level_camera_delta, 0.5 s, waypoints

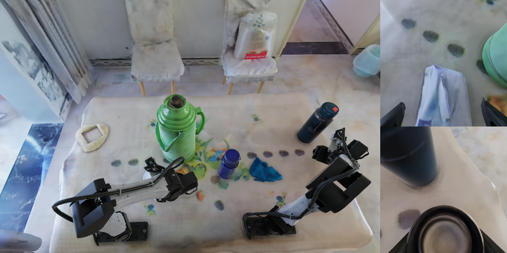R 631 894 436, 22 77 60, 93 2 -37, 70. L -131 873 308, -41 73 54, 80 1 60, 91. Camera 970, 1 84 55, 100 -1 0

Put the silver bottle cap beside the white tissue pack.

R345430483503468497476 L433437534493515495501
